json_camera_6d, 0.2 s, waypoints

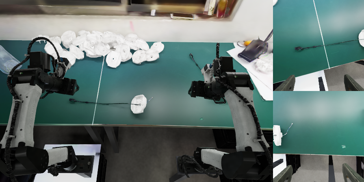R 283 11 765, -16 17 97, 98 15 13, 80. L -308 -19 763, 18 9 98, 97 16 -19, 79. Camera 880, 0 -56 -83
{"right": {"position": [0.283, 0.011, 0.765], "rotation": [0.120, -0.975, 0.187, 0.980, 0.146, 0.135], "gripper": 0.080}, "left": {"position": [-0.308, -0.019, 0.763], "rotation": [0.171, -0.984, 0.058, 0.969, 0.158, -0.188], "gripper": 0.079}}

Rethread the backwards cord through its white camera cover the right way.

{"right": {"position": [0.247, 0.020, 0.778], "rotation": [0.206, -0.963, 0.173, 0.939, 0.244, 0.242], "gripper": 0.076}, "left": {"position": [-0.276, -0.018, 0.773], "rotation": [0.284, -0.957, -0.051, 0.913, 0.286, -0.290], "gripper": 0.074}}
